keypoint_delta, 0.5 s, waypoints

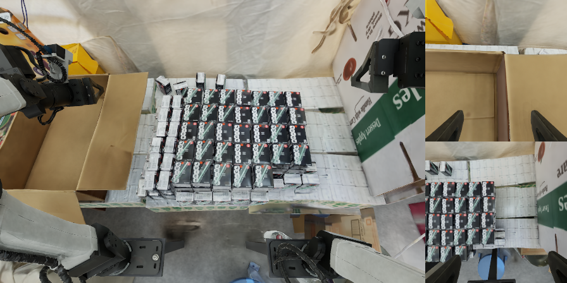R 283 250 230, 1 89 46, 100 0 -3, 94. L -369 458 388, 13 70 70, 99 -15 -4, 74. Camera 642, -1 90 43, 100 1 0

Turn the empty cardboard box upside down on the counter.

R500500500500500500500500500 L533510496491485523481479515
